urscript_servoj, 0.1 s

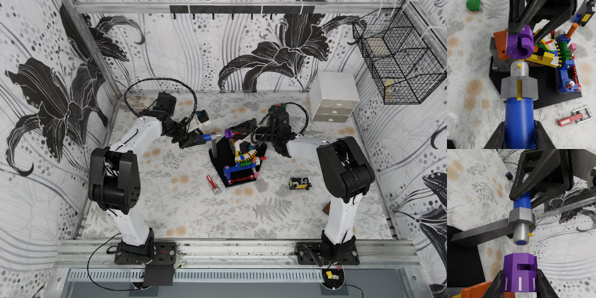R joints 23 114 64 26 -52 -82, 399 9 150, 21 95 -25, 49 12 86, 33. L joints -10 104 78 -43 43 56, 376 126 149, 16 -70 -70, -97 -25 2, 26. Camera -125 39 903, 52 1 -86, 0 -100 -1
servoj([0.4068, 1.9863, 1.1159, 0.4495, -0.9057, -1.4359]) # right
rq_move(164) # right
servoj([-0.1778, 1.8155, 1.3619, -0.7463, 0.7479, 0.9850]) # left
rq_move(183) # left

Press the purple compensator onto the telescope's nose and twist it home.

servoj([0.4215, 1.9879, 1.1170, 0.4606, -0.8931, -1.4252]) # right
rq_move(255) # right
servoj([-0.1816, 1.8182, 1.3627, -0.7368, 0.7485, 0.9877]) # left
rq_move(255) # left
